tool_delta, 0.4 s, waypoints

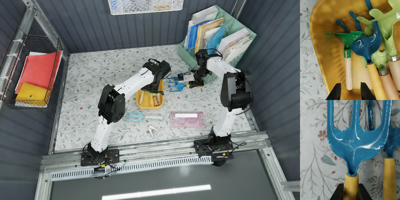R 232 858 543, -24 97 3, -5 -4 100, 19. L -35 827 503, -24 93 27, 94 29 -19, 27. Camera 922, -2 89 46, 100 2 0

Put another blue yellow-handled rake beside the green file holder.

R502502538509505491481 L491497507502495502499
